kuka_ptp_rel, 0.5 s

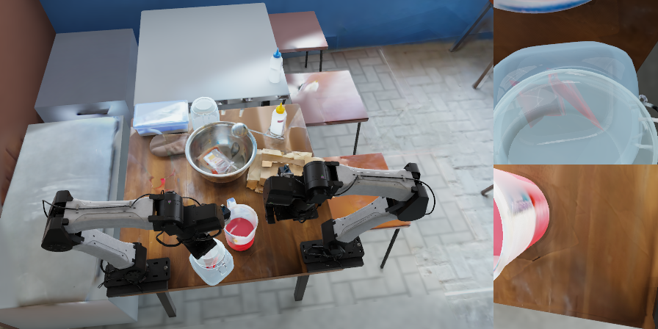R joints 83 59 67 -86 9 78, 46 -142 214, 18 19 -96, 8 -98 -18, 93. L joints -91 67 58 -69 0 -34, -1 87 160, 0 -23 -97, -83 -54 13, 0. Camera -376 18 1111, 56 -7 -83, -12 -99 0

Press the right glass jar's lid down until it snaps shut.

R: GRIP(93.6)
L: PTP_REL {A1 -1.04, A2 0.44, A3 -5.94, A4 6.32, A5 -0.47, A6 -0.80}
